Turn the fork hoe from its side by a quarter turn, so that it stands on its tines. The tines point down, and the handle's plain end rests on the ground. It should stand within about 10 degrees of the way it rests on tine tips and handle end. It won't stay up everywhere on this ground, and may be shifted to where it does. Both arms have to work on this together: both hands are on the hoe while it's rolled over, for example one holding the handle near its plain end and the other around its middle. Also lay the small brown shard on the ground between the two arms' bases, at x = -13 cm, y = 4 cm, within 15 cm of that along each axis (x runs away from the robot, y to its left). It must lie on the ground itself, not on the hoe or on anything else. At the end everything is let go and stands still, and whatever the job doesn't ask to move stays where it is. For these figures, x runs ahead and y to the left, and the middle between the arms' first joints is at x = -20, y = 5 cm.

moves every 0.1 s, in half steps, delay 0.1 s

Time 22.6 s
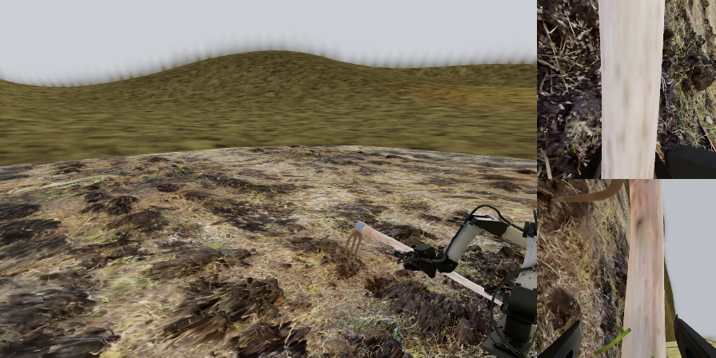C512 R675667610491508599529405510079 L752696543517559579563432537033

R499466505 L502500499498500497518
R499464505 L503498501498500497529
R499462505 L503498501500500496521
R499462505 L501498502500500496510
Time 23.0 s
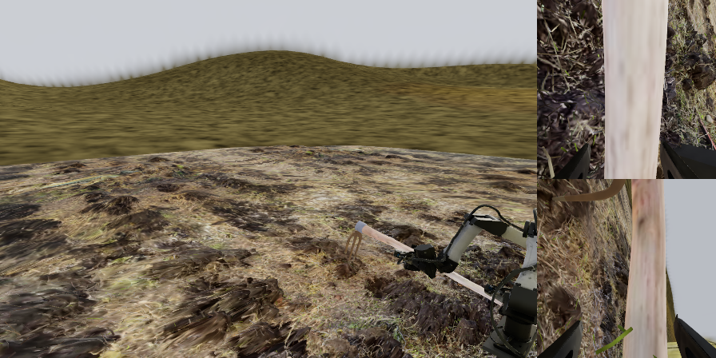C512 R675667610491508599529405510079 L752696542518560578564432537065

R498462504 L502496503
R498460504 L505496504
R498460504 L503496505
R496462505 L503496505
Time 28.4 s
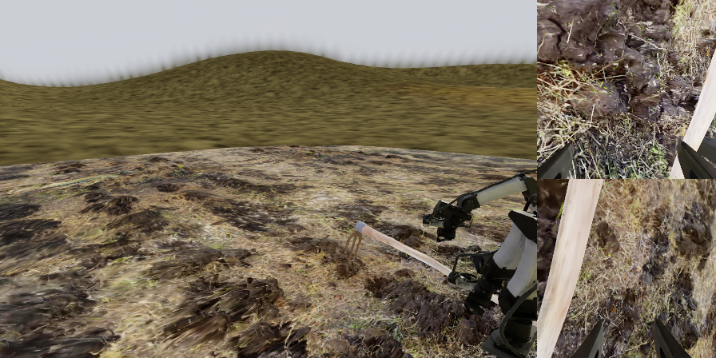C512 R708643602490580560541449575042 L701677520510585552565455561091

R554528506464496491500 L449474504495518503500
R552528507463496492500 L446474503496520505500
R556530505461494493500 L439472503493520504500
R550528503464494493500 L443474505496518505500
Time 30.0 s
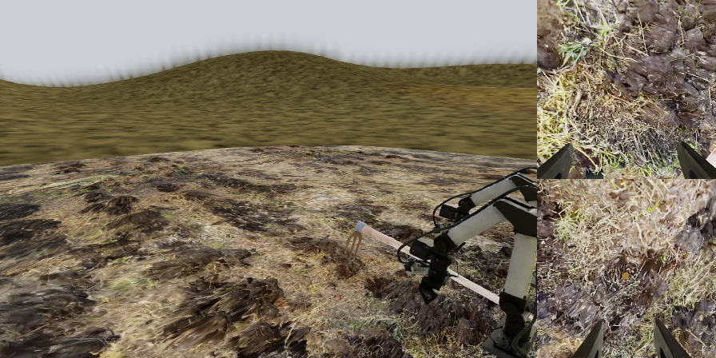C512 R737666614496599512541490591042 L659667516509596527572475564091

R522592487482496489500 L494502497497504502500
R524592486482496489500 L494502497
R521596492484496493500 L495500499
R525610492483498491500 L495500499
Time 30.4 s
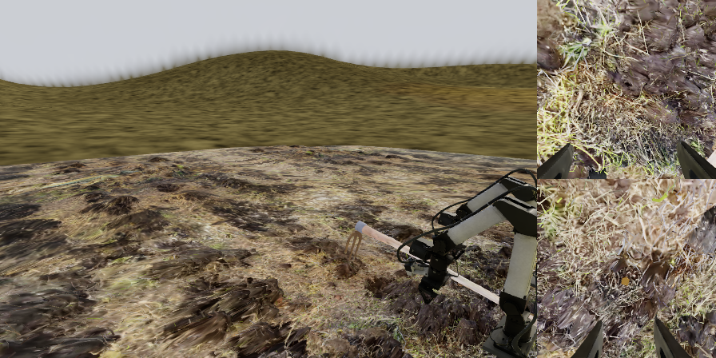C512 R738677615497600509540493591042 L659667516509596527573475563091

R529596483482498489500 L495500499
R526584480483496491500 L495502499
R519574484487496494500 L495502499
R520574486487496494500 L496500498
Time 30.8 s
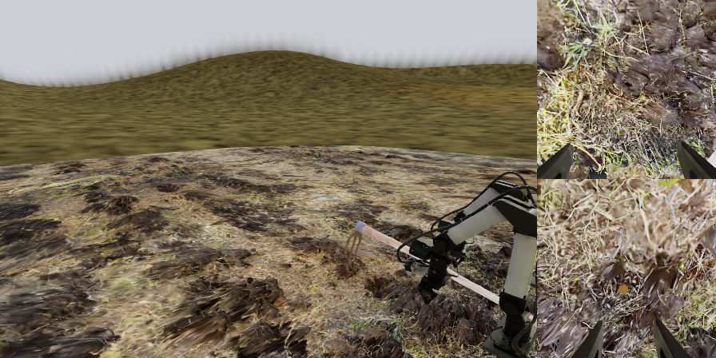C512 R740689617498600506540495591042 L658667516509596527574476563091

R523570480486498492500 L495500499
R523562480486498492500 L495500499
R518556480487498494500 L495500499
R518554480487498494500 L496500498
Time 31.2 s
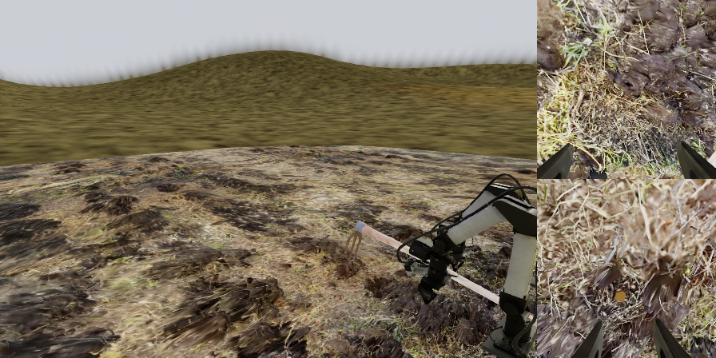C512 R742694618499600504540497592042 L658667516509596526574476563091

R517552481487498494500
R517552481487498494500
R515550482488498495500
R513544483490498494500
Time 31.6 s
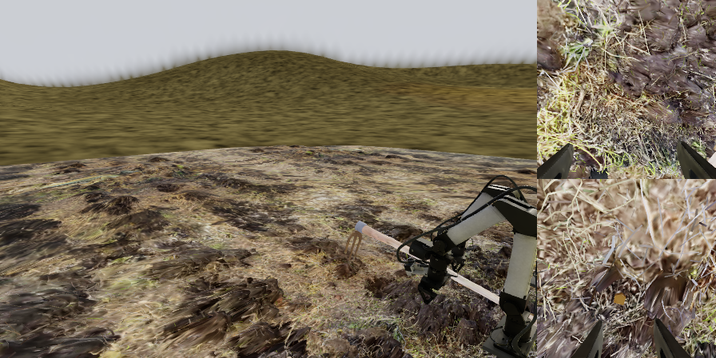C512 R743697617499600503540498592042 L658667516509596526574476563091

R512538481490498494500
R511534482490498494500
R511534482490498494500
R511532482491498496500
R509532483491498496500
R511532482491498496500
R511532482490498494500
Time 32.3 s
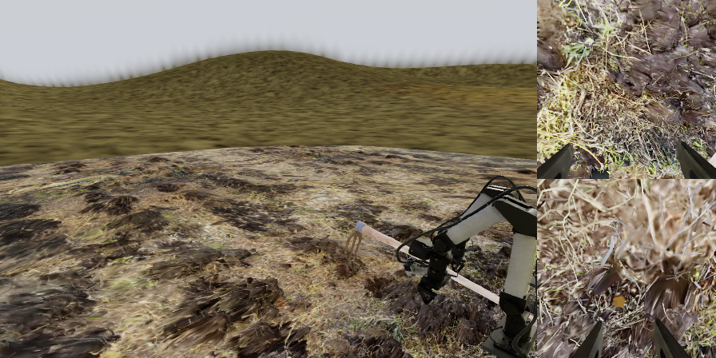C512 R743698618499600502540498592042 L658667516509596526574477563091

R511532482490500494500
R511532482490500494500
R511532482492500493500
R511532482492498493500
R511532482490498494500
R511532482490498494500
R511532482490500494500
R511530482492500493500
R511530482492500493500
R511530482491500496500
R511530482490500494500
R511532482490498494500
R511530482492498493500
R511530482492498493500
R511530482492500493500
R511530482492500493500
R511530482492500493500
R511530482492500493500
R513536479492502493500
R515540478490504494500
R520544475490508494500
R524548470490510494500
R527550466489512493500
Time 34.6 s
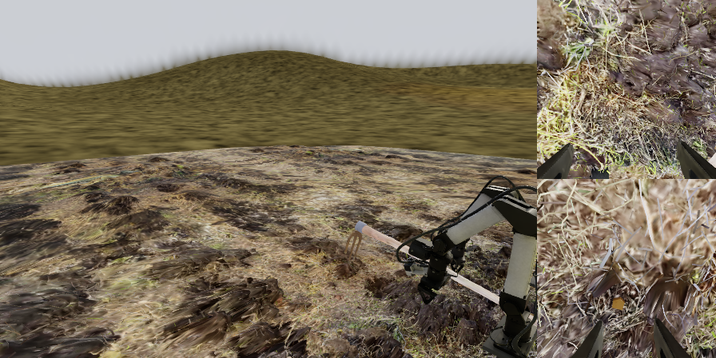C512 R743699618498600503541498591042 L658667516509596526574477563091

R527550466489512493500
R525550467489512493500
R525548467489512493500
R525548467489512493500
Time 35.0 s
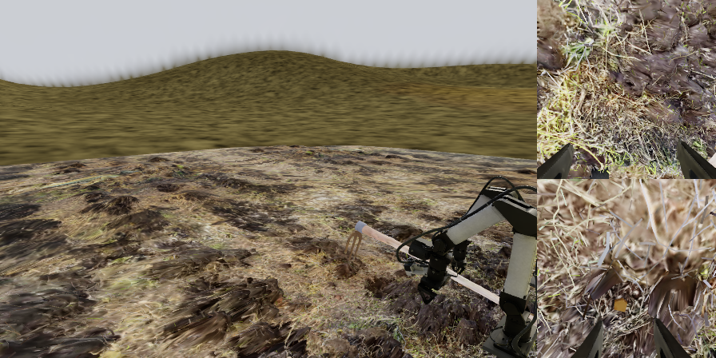C512 R744701616498600503545498589042 L658667516509596526574477563091

R526548469489512493500
R528548468489514493500
R528548468489512493500
R526548469489512493500
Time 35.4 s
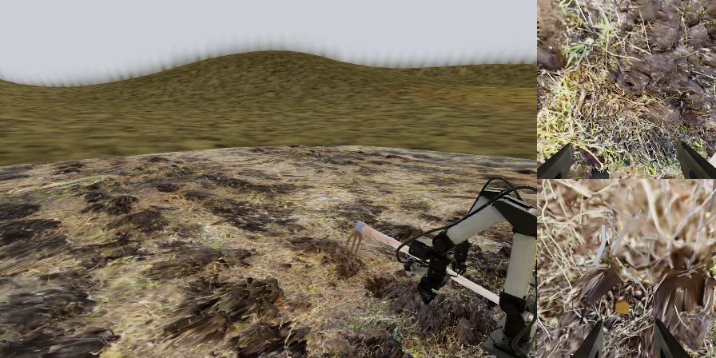C512 R746704615498600503549498587042 L658667516509596526574477563091

R526548469489510493500
R526548469489510493500
R526546469489510493500
R522548471489508493500
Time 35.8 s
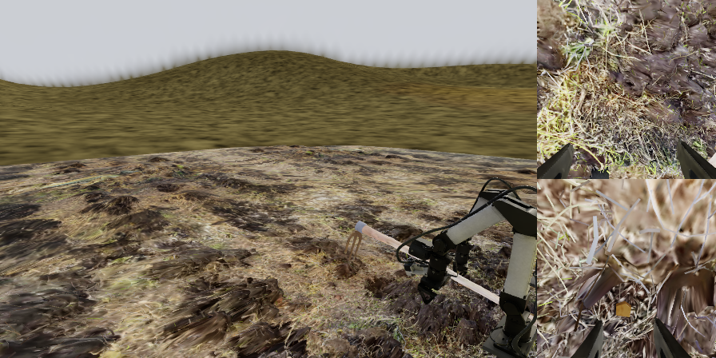C512 R747706614498600503552498585042 L658667516509596526574477563091

R521548472489506493500
R519550473489504493500
R519548473489504493500
R517548474490504494500
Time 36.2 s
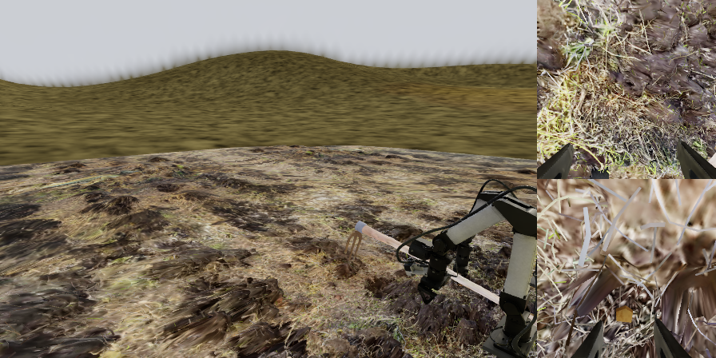C512 R747709614499600502554499584042 L658667516509596526574477563091

R515548478490502494500
R516548477490502494500
R516548477490502494500
R512546481493502495500
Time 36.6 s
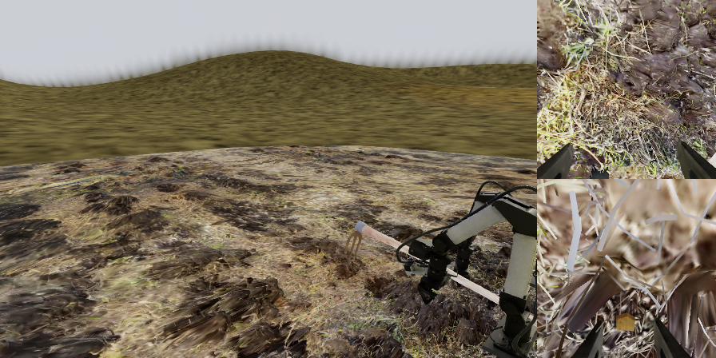C512 R748712613499600502554499584042 L658667516509596526574477563091

R511546480493502495500
R511548480493502495500
R500500500500500500500
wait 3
R500502500500500500460
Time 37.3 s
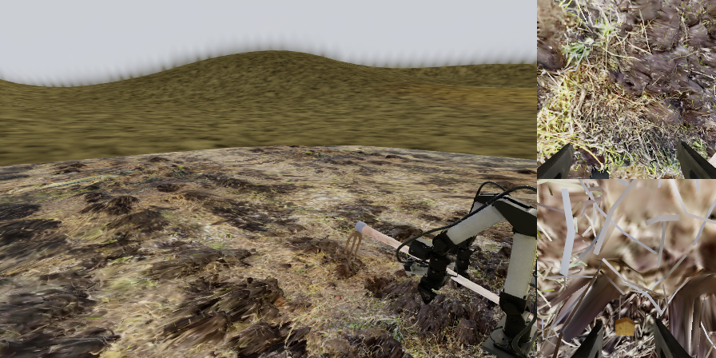C512 R748713613499600502554499584042 L658667516509596526574477563091

R500502500500500500460
R502502499500500500481
R502502499500500500483
R501502497499500498483
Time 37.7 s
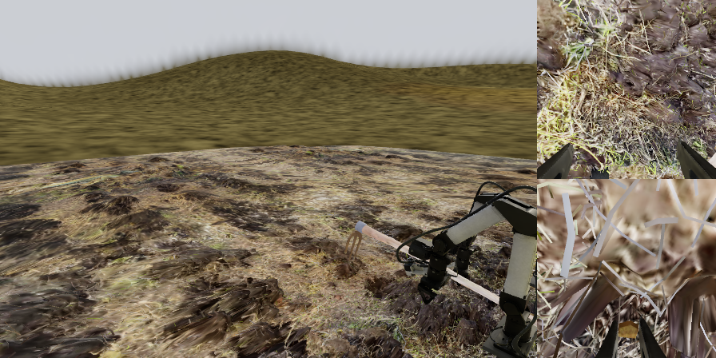C512 R748713613498600502554499584017 L658667516509596526574477563091

R502502496499500498483
R502502496
R502502496
R502502496
R502502496
R502502496
R502502496
R502502496
R502502496
R502502496
R501502497
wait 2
R498456489
R498412480
R490374483
R478360490507500508490
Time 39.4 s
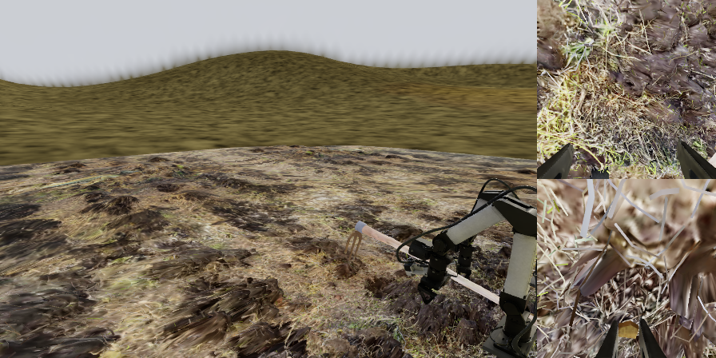C512 R750705610501600500555500584017 L658667516509596526574477563092

R481364483506500506490
R487372478
R487384470
R480388470504498502490
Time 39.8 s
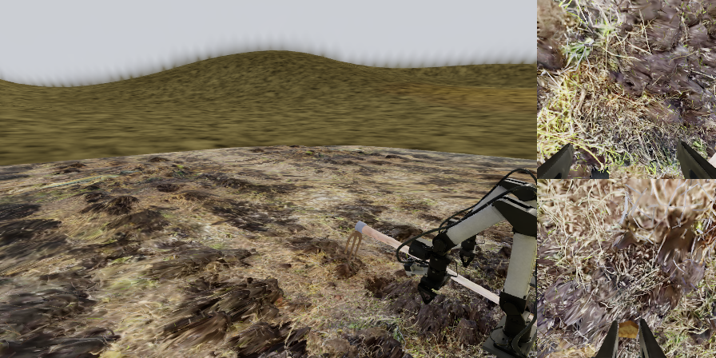C512 R749682606500600500554499584017 L658667516509596526574477563092

R470406457505496504490
R463420445507492508490
R465448432506490506490
R473472426502490503490
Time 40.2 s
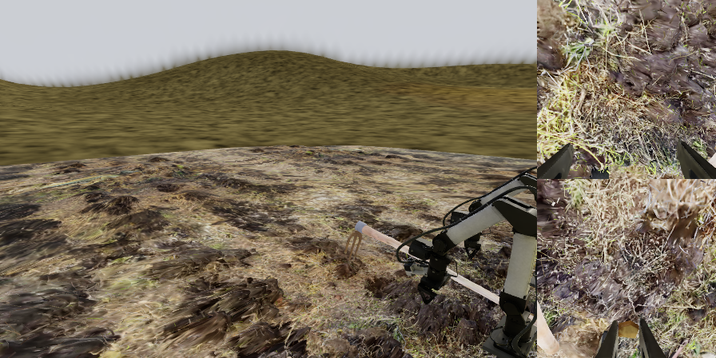C512 R746667597499600501550499587017 L658667516509596526574477563092

R486492420499492498490
R492502414498492497490
R490500415499492498490
R490500415499492498490
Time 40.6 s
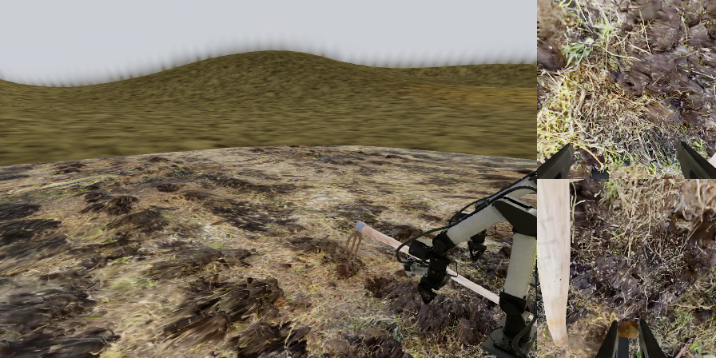C512 R742664583498600502543499591017 L658667516509596526574477563092

R493500444
R494502441499498498490
R493502432499496498490
R491500417499492498490
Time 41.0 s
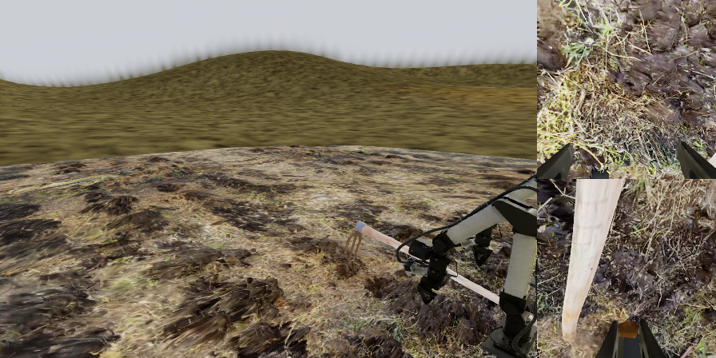C512 R740664571499600501537499593017 L658667516509596526574477563092

R494500441
R494500441499498498490
R493502432499494498490
R491502417499492498490
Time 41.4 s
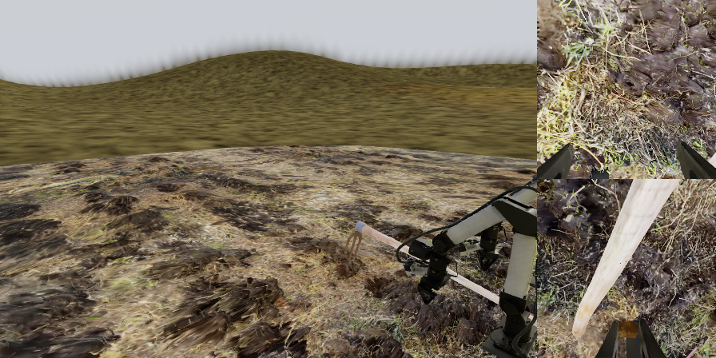C512 R738664560499600501532500595017 L658667516509596526574477563092

R494502441
R494502441499498498490
R490502432498494497490
R487502417500492496490
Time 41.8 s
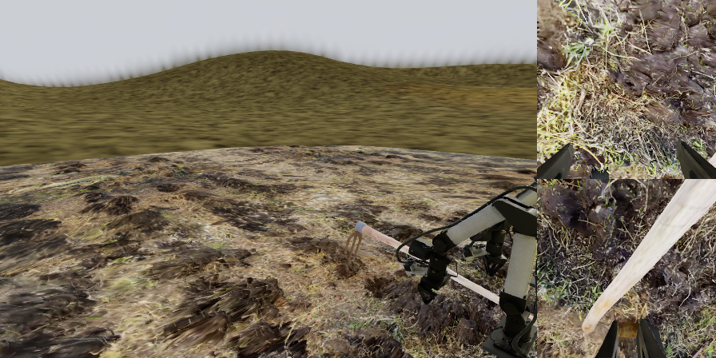C512 R737664549499600501526500597017 L658667516509596526574477563092

R482500441
R477500440499498498490
R476500431499494498490
R474502416499490498490
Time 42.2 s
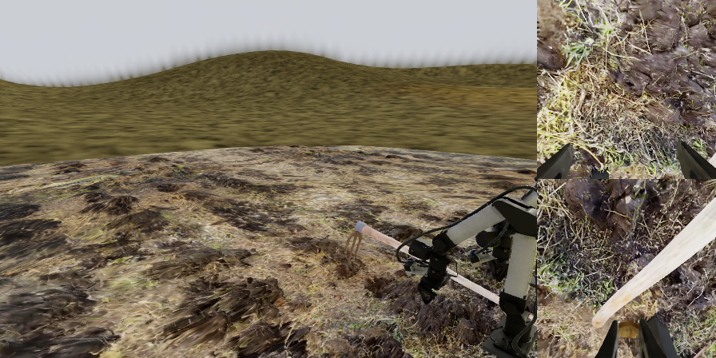C512 R736664538500600501520499598017 L658667516509596526574477563092

R477502437
R478510439497496499490
R478518430499494498490
R479522429499494498490
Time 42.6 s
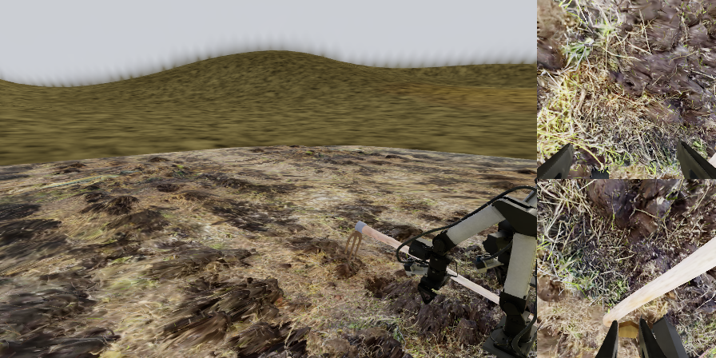C512 R735664527501600501514499599017 L658667516509596526574477563092

R478540434497496499490
R476556442498498501490
R483554454
R489564469499498498490
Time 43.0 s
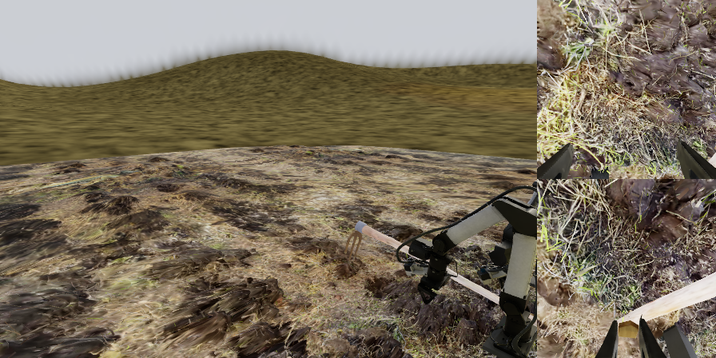C512 R733671518501600501510499599017 L658667516509596526574477563092

R487572478
R499590487
R516604495503500489490
R520606498503500489490
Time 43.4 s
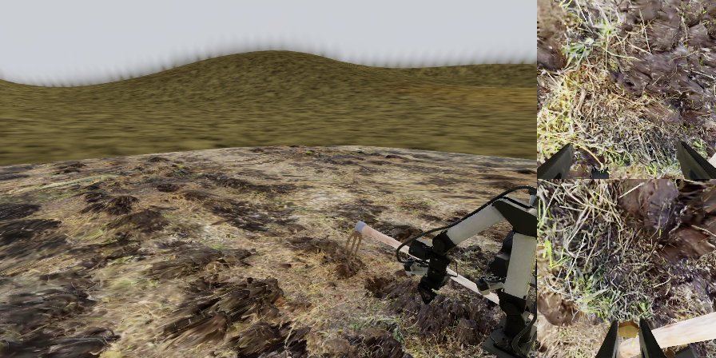C512 R729681514497600499510501600017 L658667516509596526574477563092

R518600499503500489490
R519576501504500491490
R518566499502498492490
R513560499501498495490
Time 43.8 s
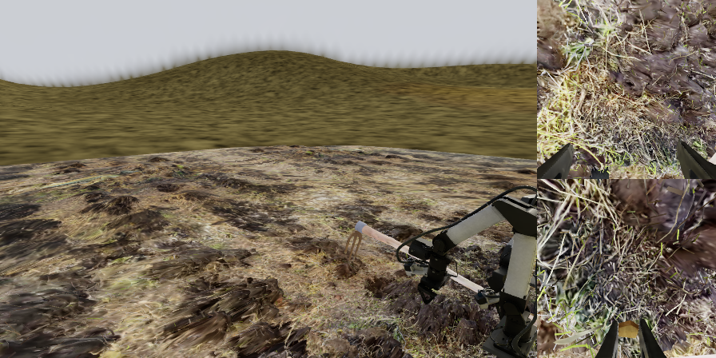C512 R730694514499600500510500599017 L658667516509596526574477563092

R515560498502498492490
R520556502502498492490
R516550500500498493490
R513542499501500495490
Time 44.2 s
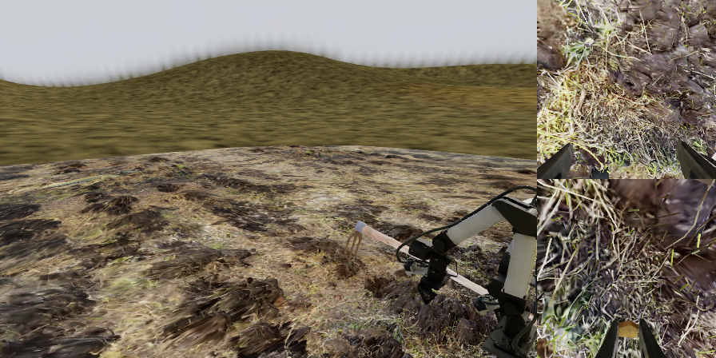C512 R730700513499600500510500600017 L658667516509596526574477563092

R516540500502500492490
R514538501503498494490
R513538499
R510536497
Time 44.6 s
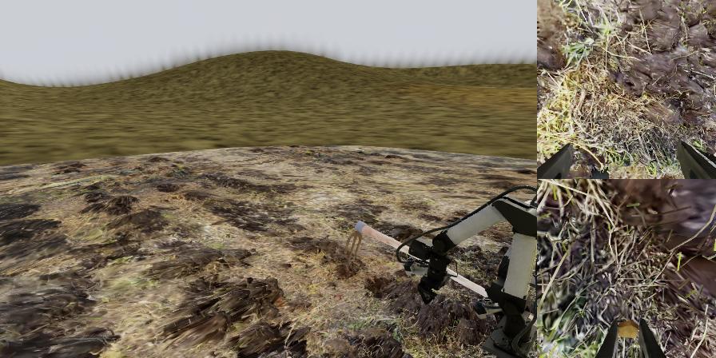C512 R730704514500600500510500599017 L658667516509596526574477563092

R511532498
R511526498
R508520498
R508518498
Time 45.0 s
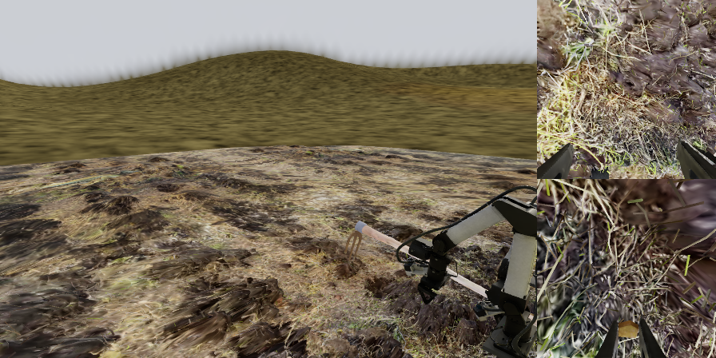C512 R731705514500600500510500600017 L658667516509596526574477563092

R508518498
R508518498
R508518498
R508518498
R506516499
R502510496
R498504497
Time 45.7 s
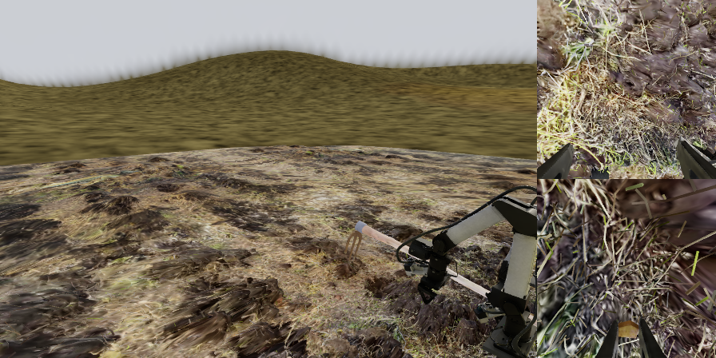C512 R732707514502600501509499600017 L658667516509596526574477563092

R495502496
R495500496
R495500496
R495500496
R496500498
R496500498
R496500498
R496500498
R496500498
R496500498
R496500498
R495500499
R495500499
R496500498
hold
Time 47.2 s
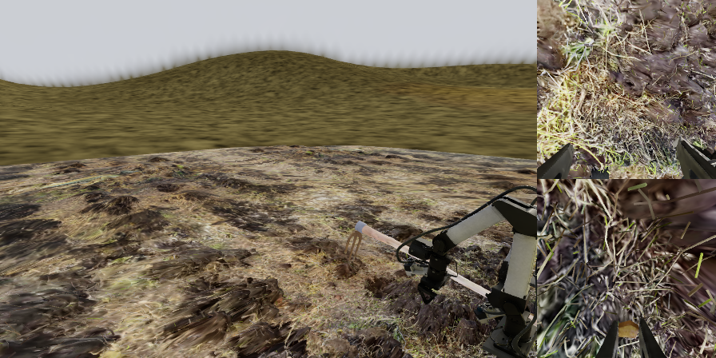C512 R732708514502600501509499600017 L658667516509596526574477563092

hold
R497506499
R497512499
R500516500
R501516502
R500514500
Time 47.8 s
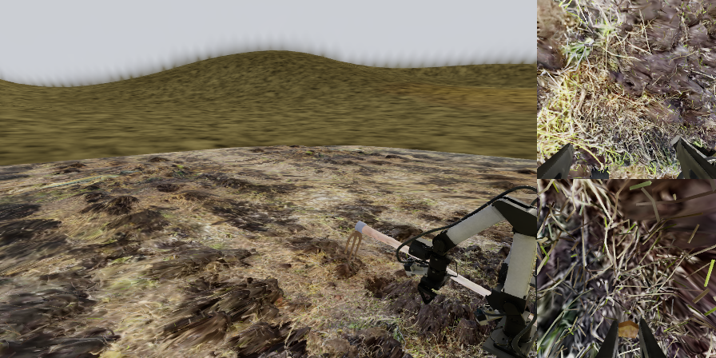C512 R732710513501600501509499600017 L658667516509596526574477563092

R500514500
R500500500
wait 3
R500498500500500500514
R500494500500500500514
R500494500500500500511
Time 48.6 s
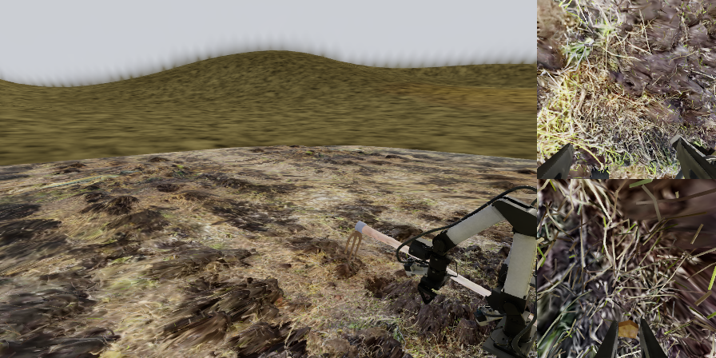C512 R732710513501600501509499600023 L658667516509596526574477563092

R500494500
R496450498500500500515
R494404497500500500515
R480362489497500506508
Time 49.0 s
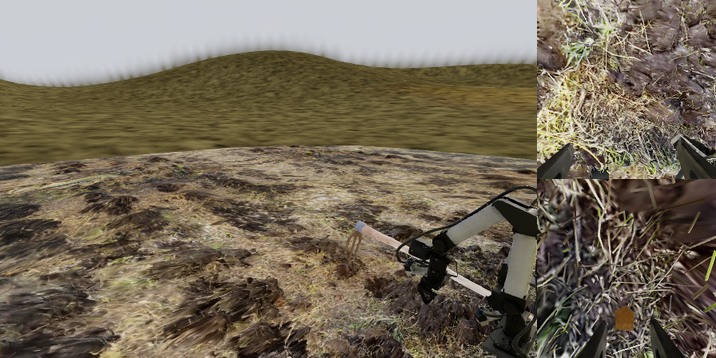C512 R734708515506600503509496600040 L658667516509596526574477563092

R459342477493500516500
R459342477493500516500
R471350482494500510500
R477398488494502510500
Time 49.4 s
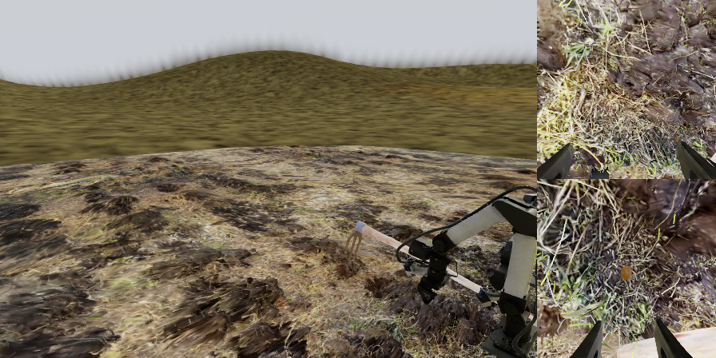C512 R732685513505600503508496600043 L658667516509596526574477563092

R480442489494502510500
R491474496497502506500
R497484499
R496484498
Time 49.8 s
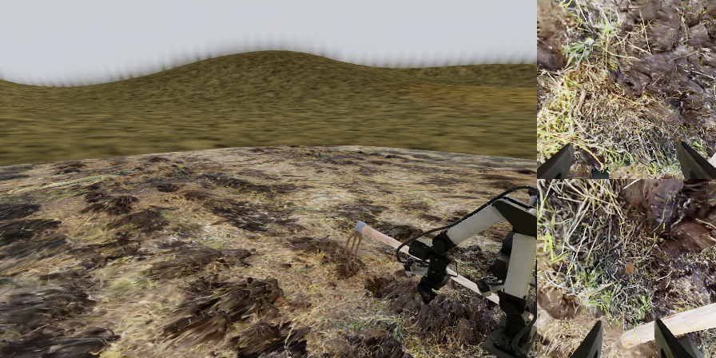C512 R730678512503600502509498600043 L658667516509596526574477563092

R496484498
R496484498
R496484498
R496484498
R496484498
R497486499
R497490499
hold
